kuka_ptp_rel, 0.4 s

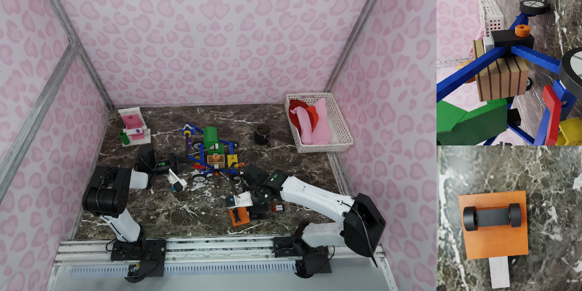R joints 48 71 45 -51 -8 -50, 138 -113 88, 4 25 -97, 99 14 7, 93. L joints -6 97 31 38 64 116, 318 118 115, 29 -93 -21, -6 20 -98, 0. Camera -178 11 986, 55 -1 -83, -2 -100 0

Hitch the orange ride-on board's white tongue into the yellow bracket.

R: PTP_REL {A1 0.40, A2 1.53, A3 -1.30, A4 2.08, A5 -0.17, A6 -0.46}
R: GRIP(93.5)
